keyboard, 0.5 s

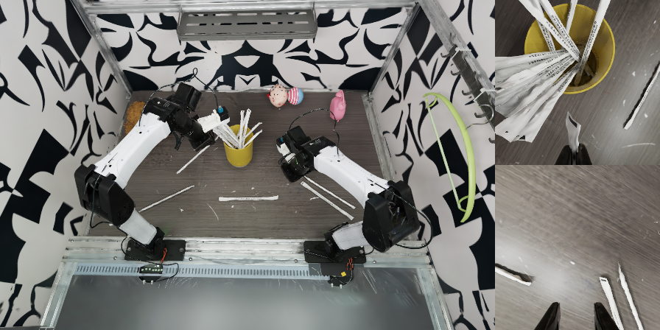R 142 811 437, -8 96 26, 87 -6 49, 28. L -139 707 503, 37 90 23, 47 3 -88, 6. Camera 917, -2 86 50, 100 2 0

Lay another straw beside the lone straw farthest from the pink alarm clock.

R> a24 r14 w1 i7 e6 j5 L> a39 f46 s16 k4 j7 x2
